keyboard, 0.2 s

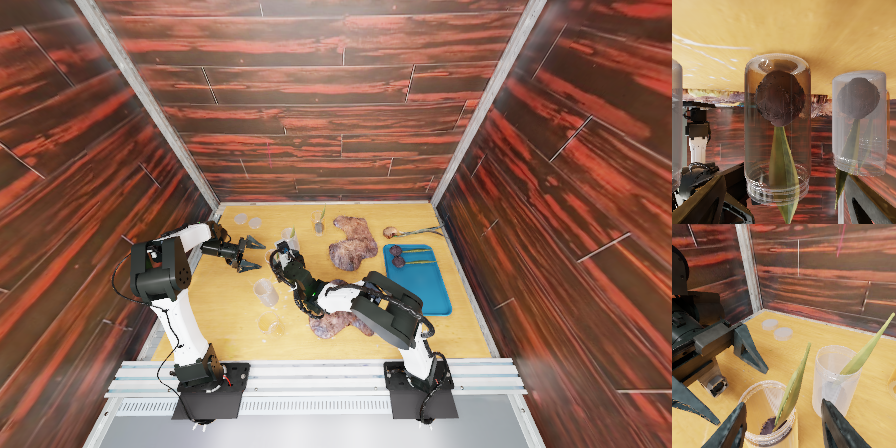R -203 633 388, -58 15 80, 82 6 58, 53. L -297 696 413, 90 43 2, -2 0 100, 83. Camera 797, -1 77 64, 100 1 0

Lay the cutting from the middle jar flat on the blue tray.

R> a11 f4 w18 L> d20 f6 s2
